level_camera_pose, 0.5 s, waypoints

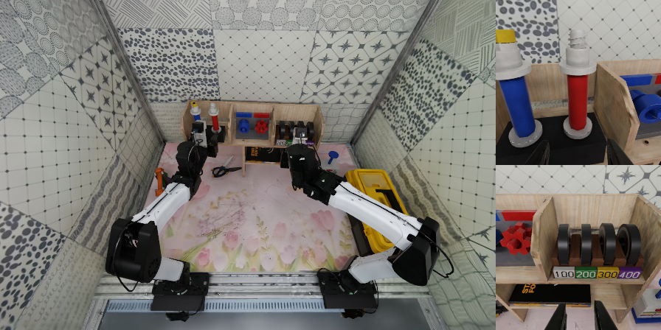R 173 541 513, 5 28 96, 100 0 -5, 25. L -143 546 589, 21 0 98, 98 0 -21, 50. Camera 881, 1 78 62, 100 -1 0
R543635378505528596600500495025 L464636397521500598598500479050

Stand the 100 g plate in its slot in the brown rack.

R543635378505529596600500495024 L465635386521499598598500479051
